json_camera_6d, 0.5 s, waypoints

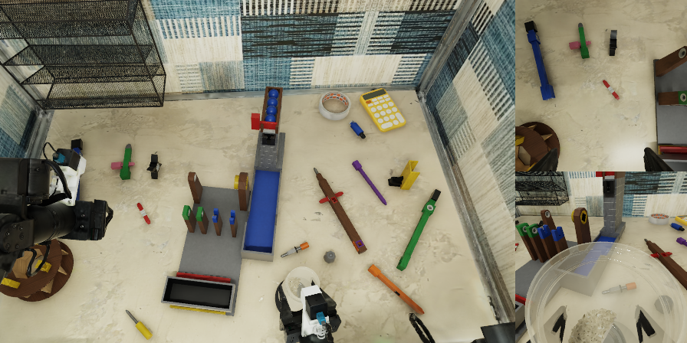R 80 233 700, -24 -73 64, 97 -19 15, 63. L -324 79 672, 6 0 100, 100 8 -6, 78. Camera 827, -1 -49 -87
{"right": {"position": [0.080, 0.233, 0.700], "rotation": [-0.006, -0.657, -0.754, 0.971, -0.185, 0.154], "gripper": 0.063}, "left": {"position": [-0.324, 0.079, 0.672], "rotation": [0.077, -0.997, -0.002, 0.995, 0.077, -0.057], "gripper": 0.078}}

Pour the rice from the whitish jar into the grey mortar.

{"right": {"position": [0.044, 0.218, 0.694], "rotation": [-0.435, -0.554, -0.710, 0.820, -0.569, -0.058], "gripper": 0.023}, "left": {"position": [-0.324, 0.079, 0.672], "rotation": [0.077, -0.997, -0.002, 0.995, 0.077, -0.057], "gripper": 0.078}}
